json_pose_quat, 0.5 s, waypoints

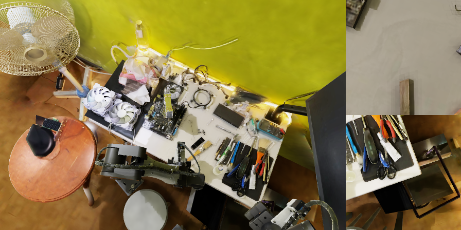R 272 -262 313, 47 2 -88, 0 -100 -2, 93. L 236 79 14, 42 38 -82, 66 -75 0, 27. Camera 102 -20 1020, 24 26 -93, 73 -68 0
{"right": {"position": [0.272, -0.262, 0.313], "rotation": [0.010, -0.970, 0.004, -0.244], "gripper": 0.093}, "left": {"position": [0.236, 0.079, 0.014], "rotation": [0.107, -0.894, -0.336, -0.277], "gripper": 0.027}}

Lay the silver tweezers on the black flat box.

{"right": {"position": [0.272, -0.261, 0.313]}, "left": {"position": [0.238, 0.080, 0.013], "rotation": [0.105, -0.894, -0.339, -0.272], "gripper": 0.021}}
